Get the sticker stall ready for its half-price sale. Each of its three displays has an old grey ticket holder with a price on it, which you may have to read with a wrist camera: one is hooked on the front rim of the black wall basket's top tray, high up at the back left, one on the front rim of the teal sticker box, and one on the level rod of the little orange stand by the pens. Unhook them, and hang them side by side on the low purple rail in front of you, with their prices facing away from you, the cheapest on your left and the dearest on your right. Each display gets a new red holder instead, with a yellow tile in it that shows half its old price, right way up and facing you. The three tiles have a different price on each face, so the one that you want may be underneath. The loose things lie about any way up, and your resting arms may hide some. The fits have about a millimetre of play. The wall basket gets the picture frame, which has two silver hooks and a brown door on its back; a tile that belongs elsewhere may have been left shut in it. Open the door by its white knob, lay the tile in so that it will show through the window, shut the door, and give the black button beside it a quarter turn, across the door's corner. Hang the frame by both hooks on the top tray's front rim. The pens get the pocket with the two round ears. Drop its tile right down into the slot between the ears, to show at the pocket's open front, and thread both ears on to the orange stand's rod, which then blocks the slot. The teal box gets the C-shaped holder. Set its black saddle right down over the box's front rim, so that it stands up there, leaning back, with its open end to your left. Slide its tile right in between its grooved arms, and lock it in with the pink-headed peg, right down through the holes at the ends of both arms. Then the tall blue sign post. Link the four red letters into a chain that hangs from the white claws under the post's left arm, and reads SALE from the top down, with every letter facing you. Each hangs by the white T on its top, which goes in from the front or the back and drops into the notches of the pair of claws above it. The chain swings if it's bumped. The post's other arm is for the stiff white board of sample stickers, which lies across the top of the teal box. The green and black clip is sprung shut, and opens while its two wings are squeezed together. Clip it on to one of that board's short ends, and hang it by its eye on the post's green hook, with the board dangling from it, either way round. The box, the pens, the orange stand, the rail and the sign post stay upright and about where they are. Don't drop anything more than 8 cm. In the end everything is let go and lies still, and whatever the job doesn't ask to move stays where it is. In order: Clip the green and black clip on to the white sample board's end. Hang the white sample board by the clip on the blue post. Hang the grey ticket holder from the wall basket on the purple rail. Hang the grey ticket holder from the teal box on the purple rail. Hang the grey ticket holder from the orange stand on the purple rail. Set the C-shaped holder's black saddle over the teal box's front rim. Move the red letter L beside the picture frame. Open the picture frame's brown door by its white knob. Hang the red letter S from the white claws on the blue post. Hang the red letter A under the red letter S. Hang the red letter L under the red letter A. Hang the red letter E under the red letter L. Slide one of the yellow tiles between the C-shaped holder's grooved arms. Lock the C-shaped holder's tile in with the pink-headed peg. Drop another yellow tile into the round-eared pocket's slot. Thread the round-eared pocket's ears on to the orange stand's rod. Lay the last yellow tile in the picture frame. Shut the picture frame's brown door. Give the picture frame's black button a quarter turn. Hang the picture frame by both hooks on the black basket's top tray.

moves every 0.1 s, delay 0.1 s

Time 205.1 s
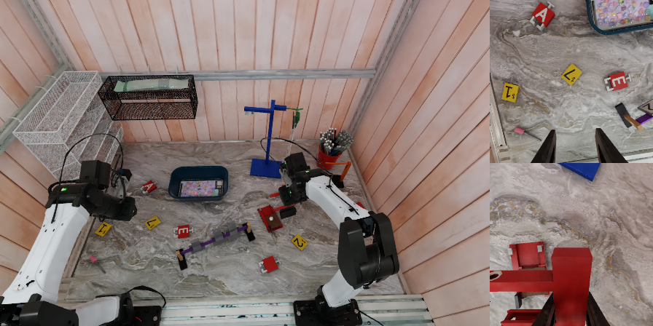C551 R540697367493592539596496528027 L411675343503593536599501489038

R471483516516508503500
R466480517518509504500
R470482515516507504500
R471480517518508504500
R470478519519509505500
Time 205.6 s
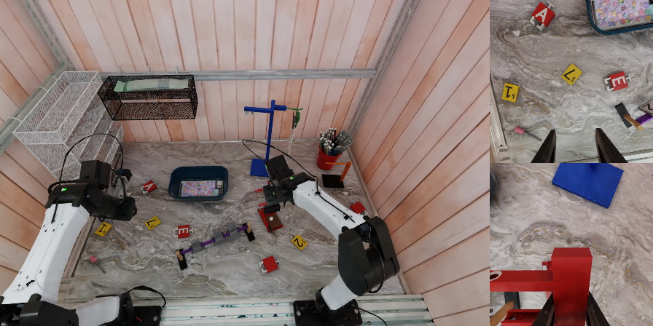C551 R529692368492587549597495523027 L411675343503593536599501489038

R463476519521509505500
R469478518519507505500
R469478520520508505500
R467478522521509506500
R460477522522509506500
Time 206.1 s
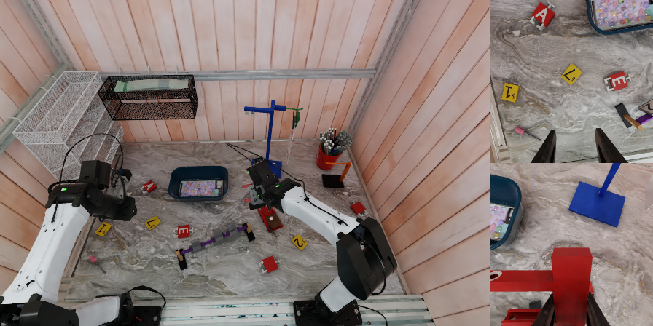C551 R516687369492577563598496518027 L411675343503593536599501489038

R465482520518508506500
R465484520518508506500
R464485519519509506500
R457485519520509506500
R465487516517507506500
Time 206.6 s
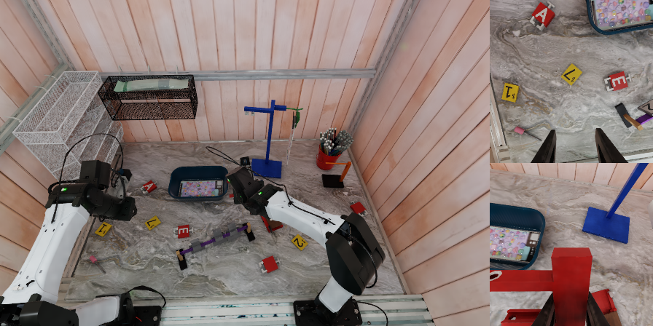C551 R500684371492565576599496514027 L411675343503593536599501489038

R466488516517508506500
R466487516518508506500
R458488517519508506500
R451490513519507506500
R452490513520508506500
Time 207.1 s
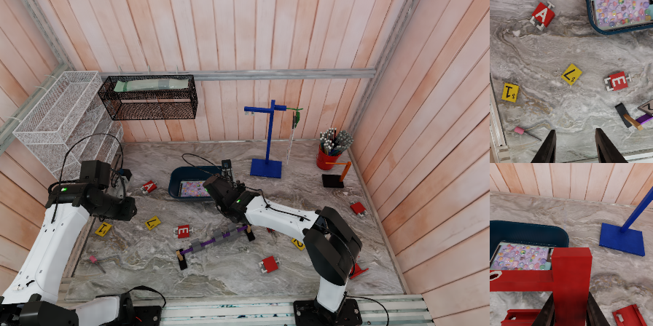C551 R487683372492554584599497511027 L411675343503593536599501489038

R455489514520509506500
R456489514520509507500
R456489514520509507500
R458489512520509507500
R472491510516508505500
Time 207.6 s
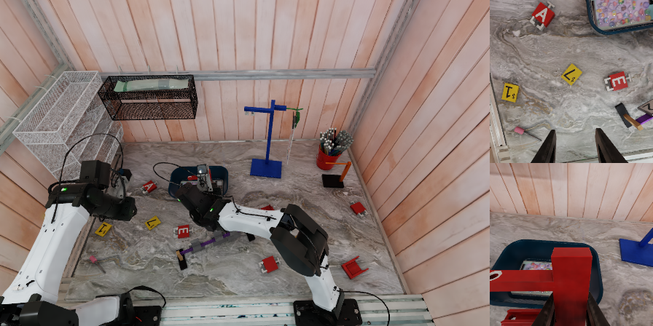C551 R467682375494539592600499507027 L411675343503593536599501489038

R478497509513507504500
R482502509511507502500
R480505510511507502500
R482508506509505501500
R490510505507504501500
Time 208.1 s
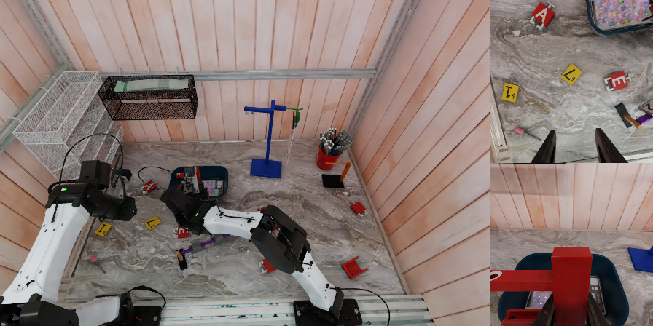C551 R458683377497528596600501503027 L411675343503593536599501489038

R496509507506504502500
R499507509505504503500
R499508508505504503500
R500510508504504502500
R499511507504503502500
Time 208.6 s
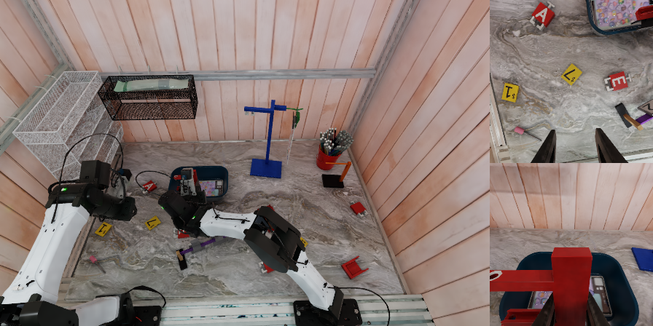C551 R456686377497526596600500503027 L411675343503593536599501489038

R500513508504503501500
R500514507504503501500
R500513506503503501500
R501511506503503501500
R502509506503503501500
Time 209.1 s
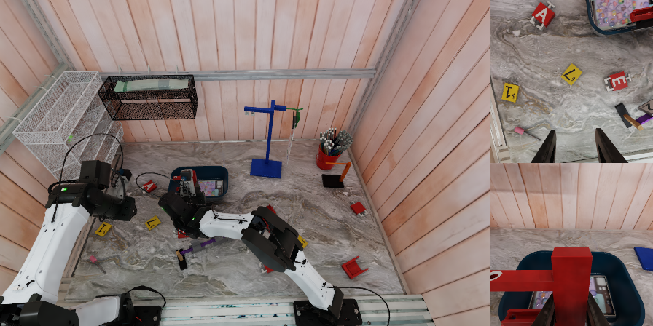C551 R455688377497526597600501503027 L411675343503593536599501489038

R502508505503503501500
R502509505503503501500
R502509506503503501500
R503508505503503501500
R503505504502503501500
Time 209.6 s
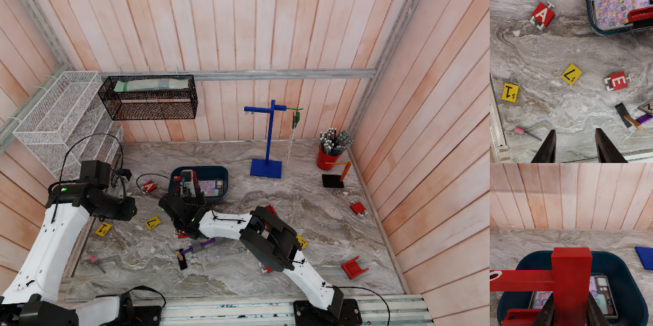C551 R455690379498524597600501502027 L411675343503593536599501489038

R502500502
hold
hold
hold
hold
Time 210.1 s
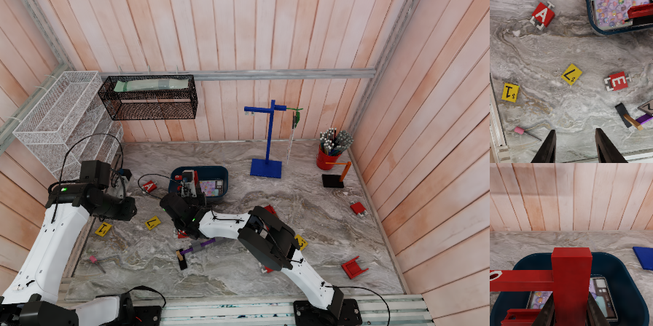C551 R455690379500523597600502500027 L411675343503593536599501489038

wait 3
R499503498499499500500
R498505496499498499500
R499507496
R500508496
R500508497
R499506497
R499505497
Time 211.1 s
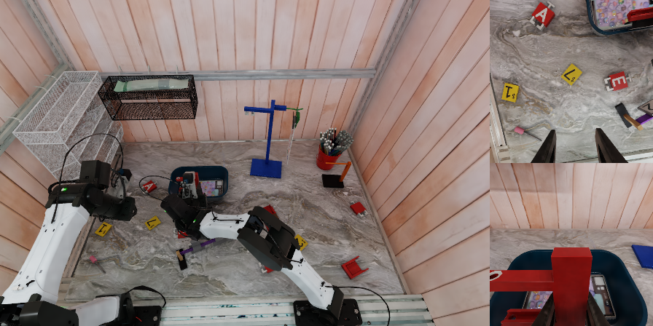C551 R456691379500523597600501500027 L411675343503593536599501489038

R498506496
R498507495
R498506495
R498506495
R497504495
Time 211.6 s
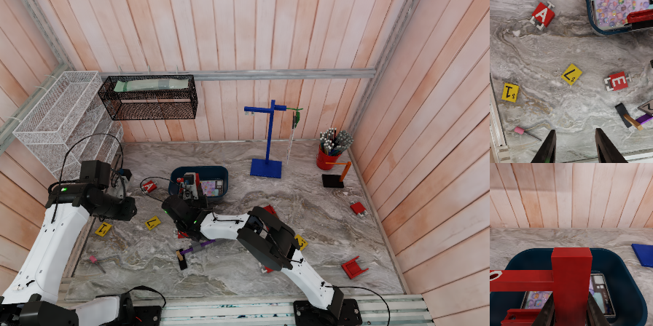C551 R457693379500523597600501500027 L411675343503593536599501489038

R497503496
R497503496
R497503496
R497503496
R497502498
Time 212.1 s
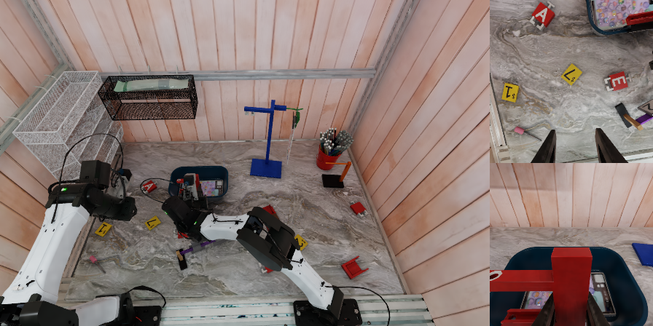C551 R456693378499523597600501500027 L411675343503593536599501489038

hold
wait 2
R501502501
R502504503
R501506503
R501507504
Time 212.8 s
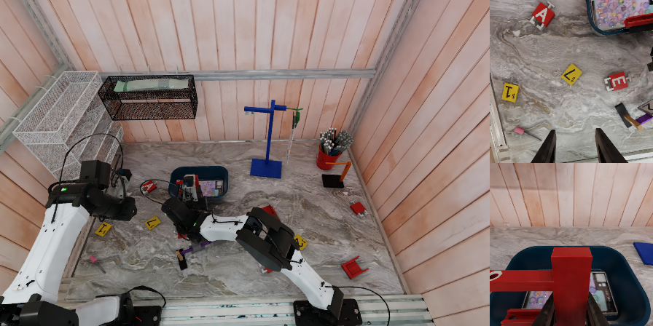C551 R456694377499523597600502501027 L411675343503593536599501489038

R502508504
R502508504
R502508504
R501508505
R501509505
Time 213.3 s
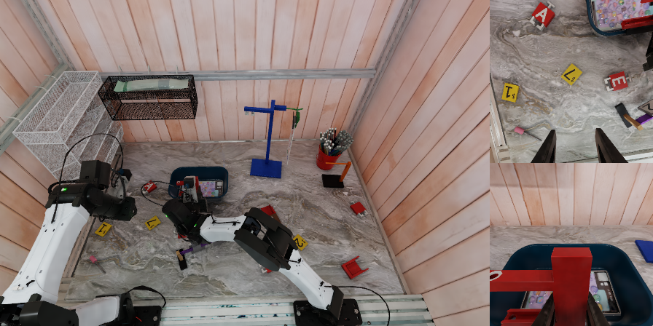C551 R456696378499523597600502501027 L411675343503593536599501489038

R501509505
R501506504
R501503503
R502502503
R502502503
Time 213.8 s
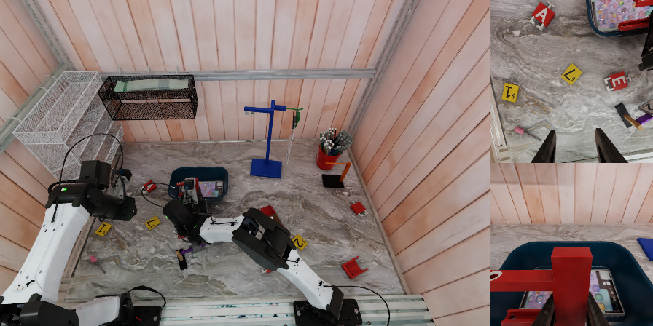C551 R455698378499523597600502501027 L411675343503593536599501489038

R502502503
R502502503
R502502502
R502502502
R502502501
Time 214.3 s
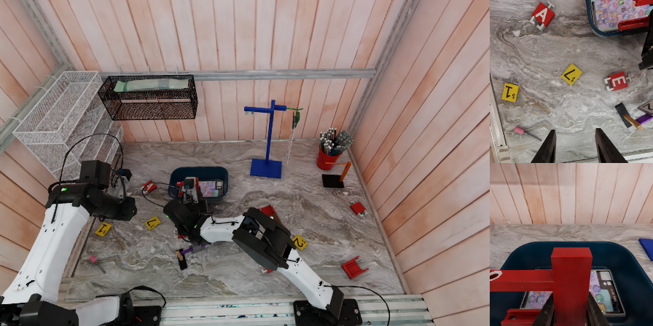C551 R455698378498523597600503502027 L411675343503593536599501489038

R502502501
R502502500
R502502500
R502502500
R502502500
R502502500
R502502500
R501502500
R501502500
R502502500
R501502500
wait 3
R501502500
hold
R501501500500500500518
R501501500500501500518
R500499500500500501512
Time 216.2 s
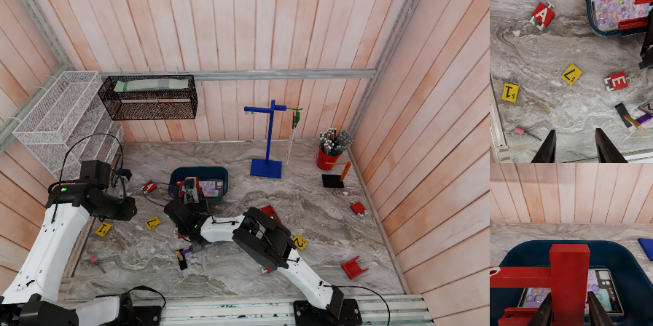C551 R456699379499524597600501501038 L411675343503593536599501489038

R494494498502499503500
R494494498502499503500
R494494498501499503500
R494493495501499503500
R495493492501499503500
R496491485
R496490480
R496489476
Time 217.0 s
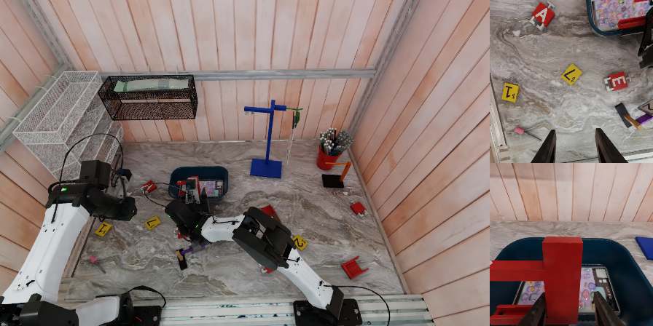C551 R457700378500524597600500500044 L411675343503593536599501489038

R497488481
R498485484
R500483488
R501481487501501503500
R501480487502501503500
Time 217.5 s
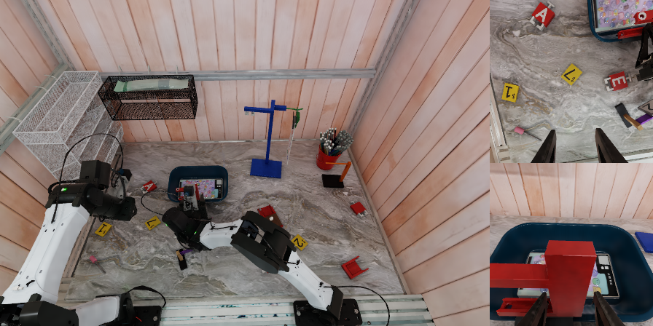C551 R456702372499525597600499502044 L411675343503593536599501489038

R501479486502501503500
R501479486502500503500
R501477490502501504500
R500474494503501506500
R500472497503502507500
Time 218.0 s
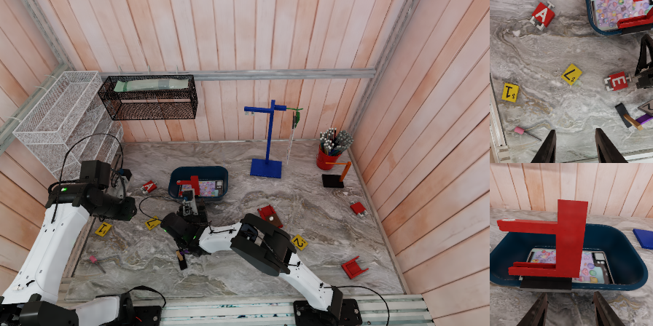C551 R456703369499526596600496502044 L411675343503593536599501489038

R500472497503502507500
R500472497503502506500
R499471497503501506500
R499474498503501506500
R499483499502501504500
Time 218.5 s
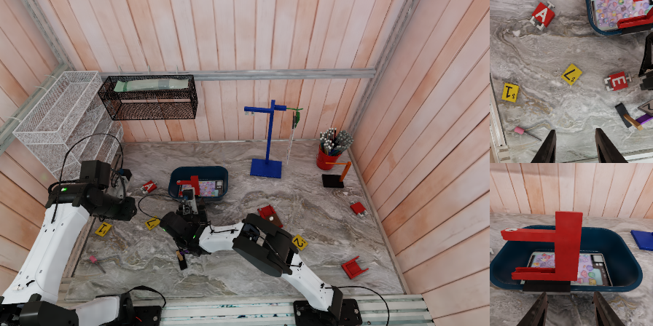C551 R456699368499525597600499501044 L411675343503593536599501489038

R500495500
R499503500
R499504500
R498504500
R498504500
R498504500
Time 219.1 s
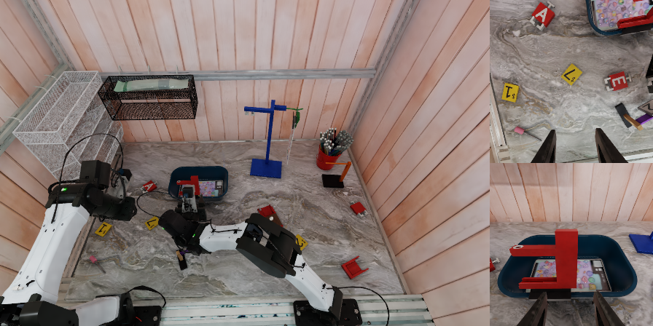C551 R456695368499523597600502500044 L411675343503593536599501489038

R498504500
R499505500
R500505500
R500505500
R500505500
R500505500
R500504500
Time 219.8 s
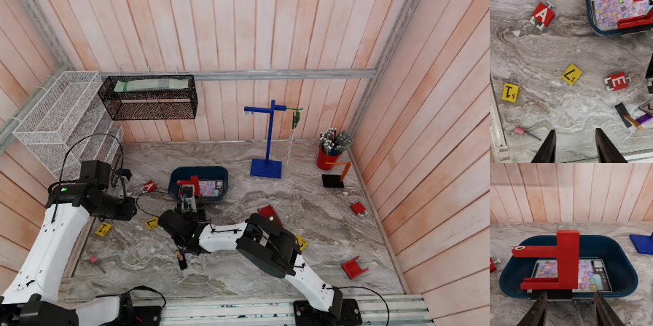C551 R456695368499523597600502500044 L411675343503593536599501489038

R500503500
hold
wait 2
R511510496494499497500
R522519492488498494500
R522519492488498494500
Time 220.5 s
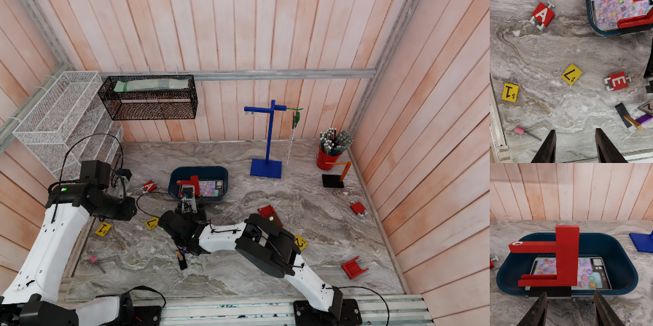C551 R457698367500526597600500501044 L411675343503593536599501489038

R532505491488498497500
R537487491489499501500
R545477491488499503500
R533477496492500505500
R533483494491499504500
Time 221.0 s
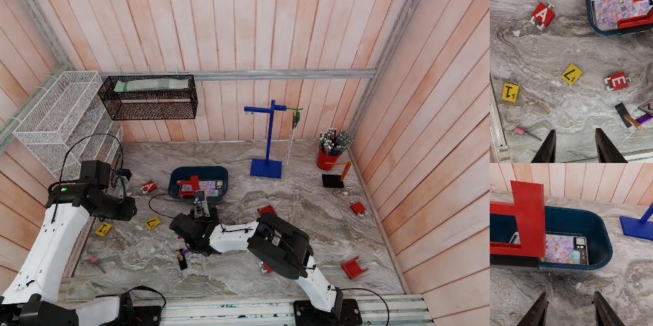C551 R469701363500540592600493503044 L411675343503593536599501489038

R537491491489499502500
R546493488487498500500
R549486489487499501500
R548483489488499502500
R547486487487498502500
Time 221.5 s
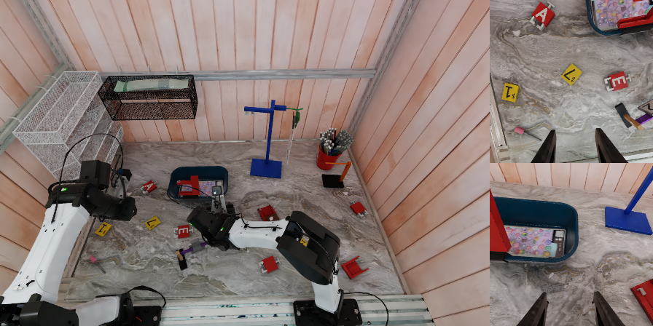C551 R484697360500551586600495503044 L411675343503593536599501489038

R547491485486498501500 L506502496499505501534
R548493485486497500500 L513504493498509502534
R547494484486497500500 L517505489496513503518
R547494483486497500500 L528508486495515504500
R545494483486496500500 L534509483495514504500
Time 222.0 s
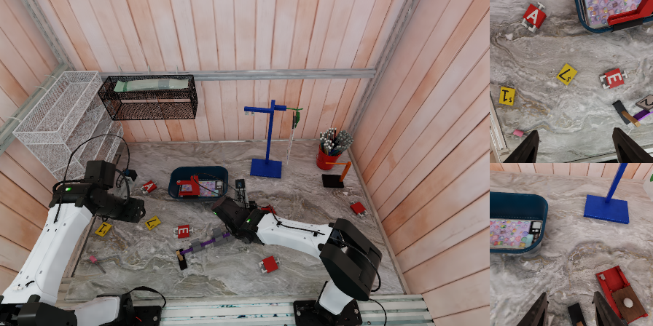C551 R502691357499562578600498503044 L415676343505594535598502481071

R545495483486496499500 L540510482495514504500
R533498485489496499500 L526507486496508503500
R532499484489495498500 L524507487496506503500
R535498484489495499500 L527508487496506503500
R541495484489495499500 L536510485495508504500
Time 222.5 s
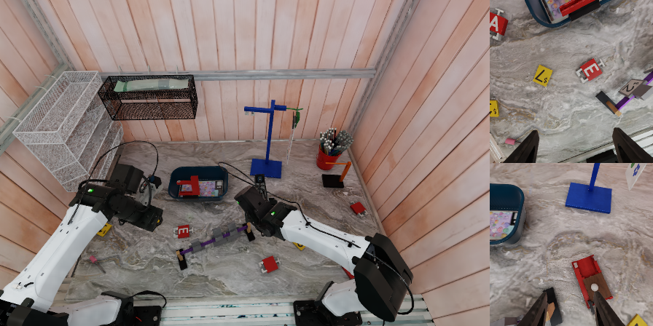C551 R516687355498571570600499504044 L430678338508595530592504462071

R533495487492496500500 L527509488495506503500
R531495486491495500500 L524509489495504504500
R533498485490495499500 L526507490496505504500
R539496484489495499500 L536507488496508504500
R530494486492496500500 L527504492497505503500
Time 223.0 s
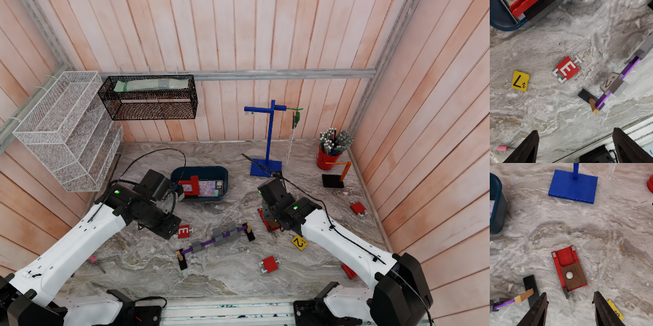C551 R530684353499578563600499503044 L444682333508597523586505449072

R527492485492495501500 L526503494498504503500
R529490486492494501500 L529503493498505503500
R535486487491494502500 L537505491498508503500
R526486490494495502500 L528504493498506502500
R523487488494493502500 L526505495498505503500
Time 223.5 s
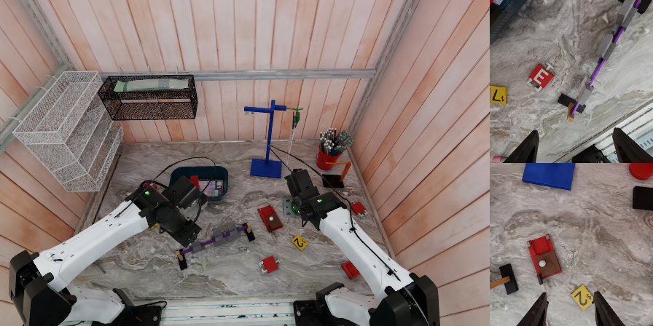C551 R548681351501584554600499500044 L460685328507598516577505436072

R525489486493492502500 L530505495499506503500
R534487485491494502500 L538508493498508503500
R525488487494494502500 L528508493498506502500
R521488487494492502500 L527509495498505502500
R523491486492492502500 L531509495499505501500
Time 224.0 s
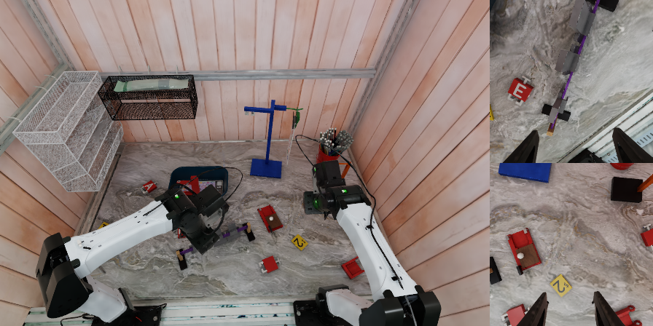C551 R559678349501588547600499501044 L471689326505599513570506429072

R532489487491493502500 L539512494498507501500
R523492489494494501500 L530511494498505501500
R506497490496492502500 L529512495498505501500
R494499490498492502500 L532512494498505501500
R492498493499493503500 L539515492498507502500
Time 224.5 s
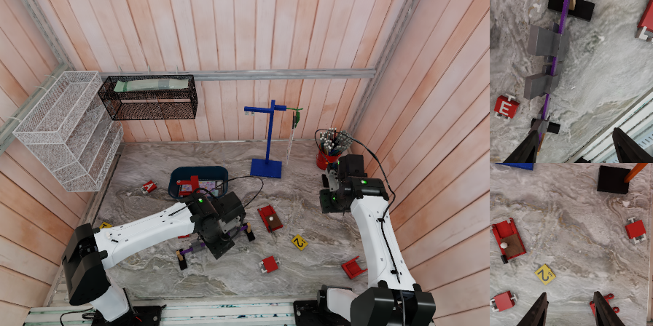C551 R570675346501592539600498503044 L483694324504599510563506422072

R494497495500495503500 L531513492498506502500
R494497496500496503500 L529514493498505501500
R496496497501498502500 L530514493497506501500
R497496499 L537517492497507502500
R499497499 L529515491497506502500
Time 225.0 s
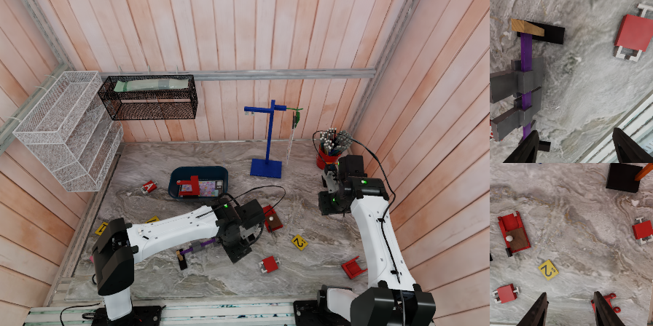C551 R568675345497593538600500507044 L498700322503600508555505417072

R500497500 L528516489496507502500
R501498500 L529515490496508502500
L535516490496509503500
L527517488496508504500
L519516487496508505500
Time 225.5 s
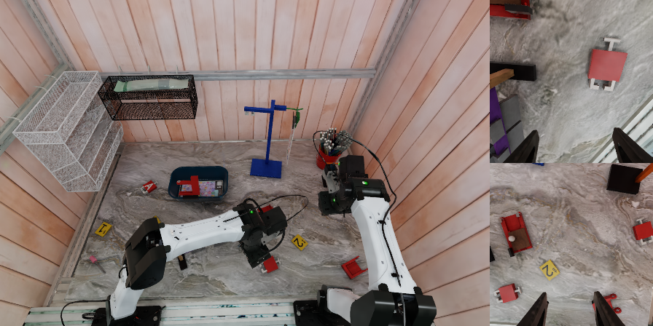C551 R568675345496592539600501508044 L511706320504600506548504412072

L513512490496506504500
L514510492497506503500
L512510492497505503500
L509511491497505504500
L507510492497504504500
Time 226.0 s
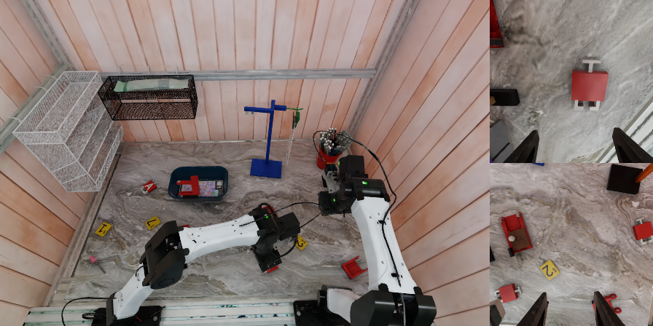C551 R568675345496592539600501508044 L519710318503600504542503409072

L505509493497504504500
L503508493497504504500
L503508493497504504500
L503508492497503504500
L502508492497503504500
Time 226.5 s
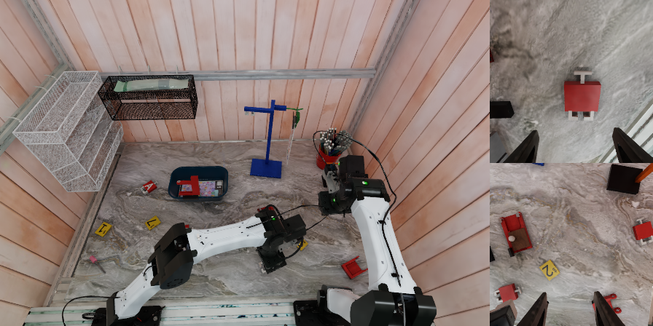C551 R568675345496592539600501508044 L522711317502600503539502408072

L499507493497502504500
L497505494498502504500
L496505495498502503500
L496505495498502503500
L496505495498501503500
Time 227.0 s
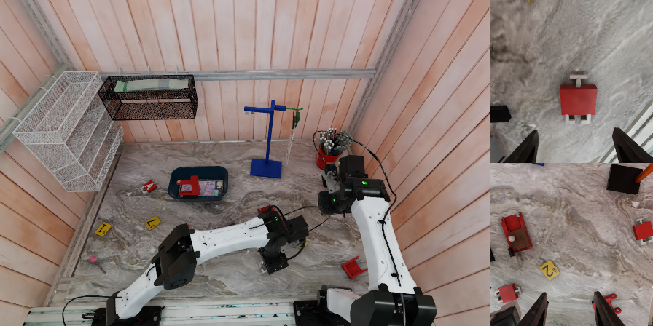C551 R568675345496592539600501508044 L524712316502600503538502408072

L496505495498501503500
L497504496
L499502498
hold
L501498501
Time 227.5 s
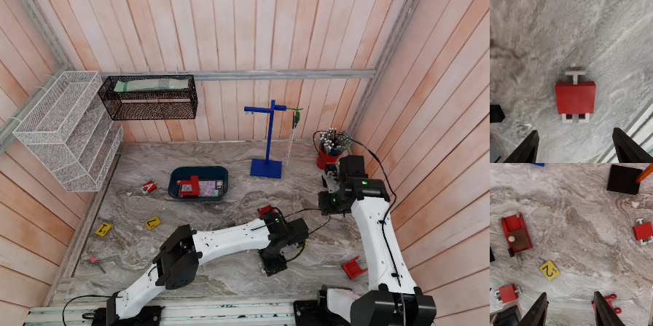C551 R568675345496592539600501508044 L522714315499600501537501407072

hold
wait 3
L500505501
L499510501
L499517500
L498522500
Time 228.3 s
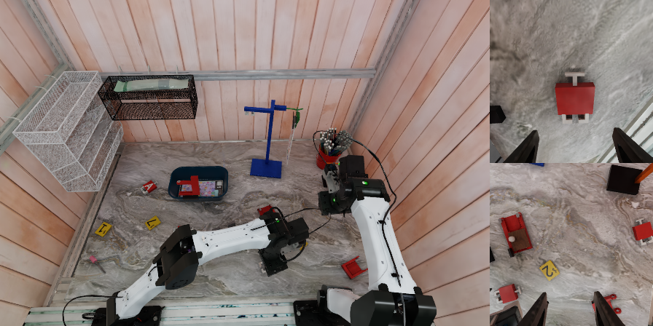C551 R568675345496592539600501508044 L523714315499600501537501407072

L499522500
L501519501
L501515501
L500515501
L499515500
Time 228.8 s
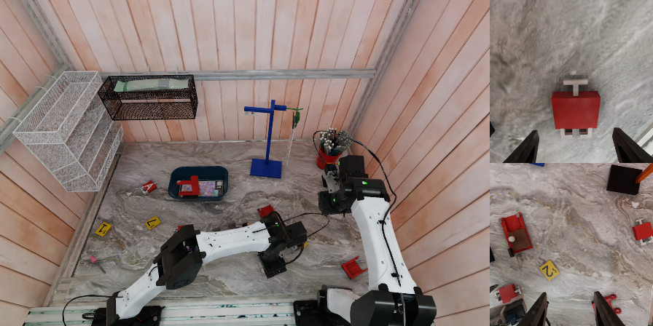C551 R568675345496592539600501508044 L523719315499600501537501407072

L498516500
L498517500
L498515500
L499511500
L498508500
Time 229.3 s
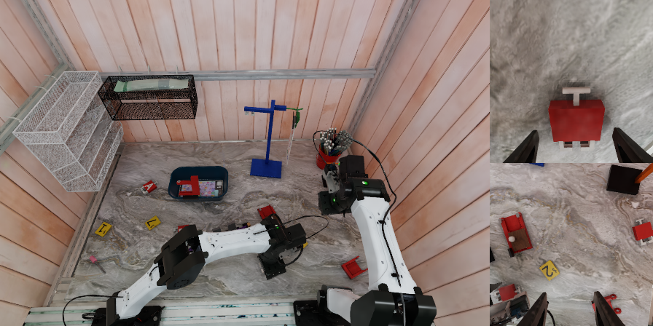C551 R568675345496592539600501508044 L523723315500600501537501407072

L498507500
L498506500
L497506500
L497506500
L498504500
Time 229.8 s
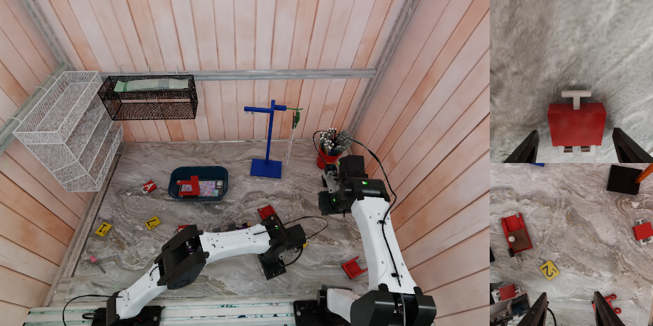C551 R568675345496592539600501508044 L523724315500600501537501407072

hold
hold
hold
hold
hold
L500500500500500501468
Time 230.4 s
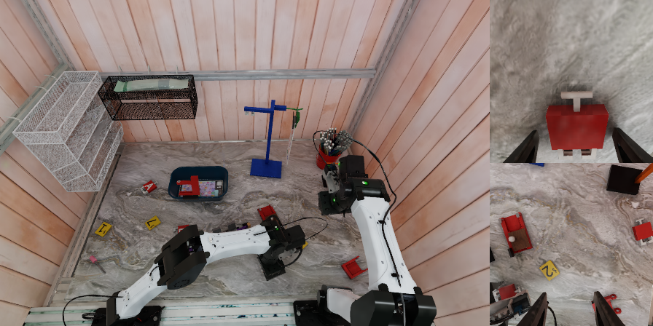C551 R568675345496592539600501508044 L522724315499600501537501407072

L500500500500500501468
L500500500500500501483
L500499500500500500495
L500499501500500500495
L500499500500500500495
L500499500500500500505
hold
L500481500
L499464500
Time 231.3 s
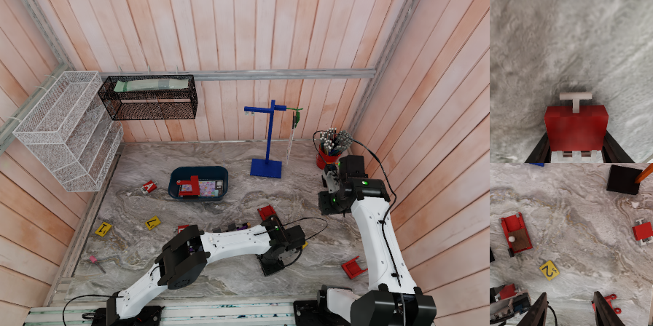C551 R568675345496592539600501507044 L522725315499600501537501407046

L500466501
L499476500
L496486499
L497489499
L500489500
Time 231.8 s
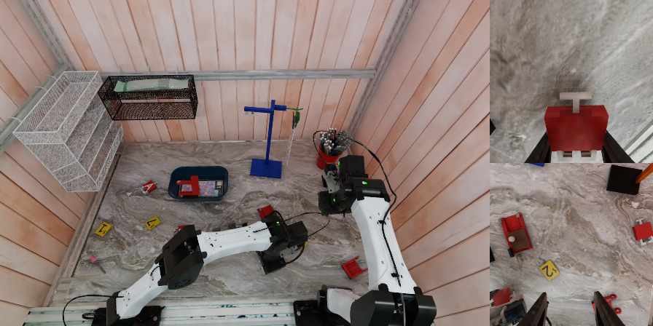C551 R568675345496592539600501507044 L522719315497600500537501407046

L502489500
L503489501
L503490501
L503490501
L502492501
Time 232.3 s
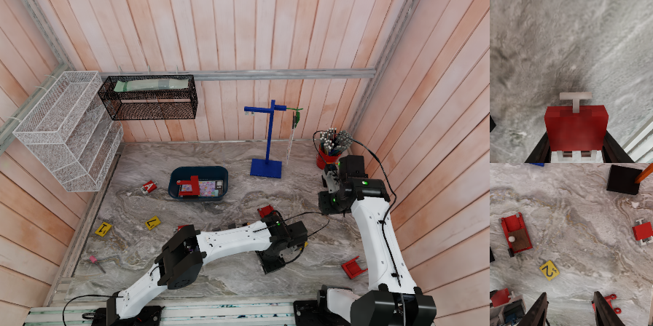C551 R568675345496592539600501507044 L522718315497600500537501407046

L501496501
L501500500
L500502500
L500503500
L500503500
L500503500
L500503500
L500503500
L500503500
L500503500
L499503500
L499503499
L499502500
